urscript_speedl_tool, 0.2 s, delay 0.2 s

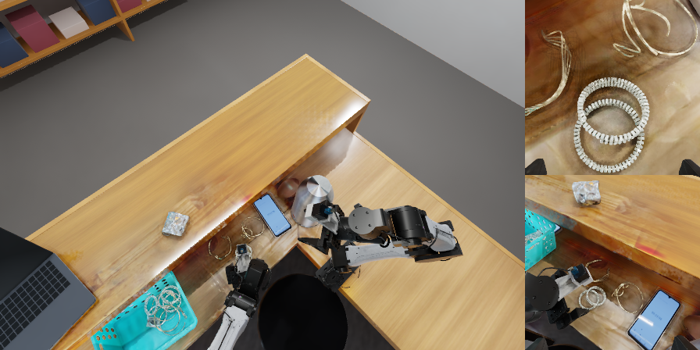R 115 706 208, -83 52 23, 27 1 96, 79. L -63 1029 162, -13 77 62, 98 2 18, 88. Camera 1092, 0 89 45, 100 0 0

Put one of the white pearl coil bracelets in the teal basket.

speedl(in_tool([0.000, 0.000, 0.000, 0.00, 0.00, 0.00]), a=5) # right
rq_move(41) # right
speedl(in_tool([-0.001, 0.002, 0.002, 0.00, 0.00, -0.01]), a=5) # left
rq_move(16) # left
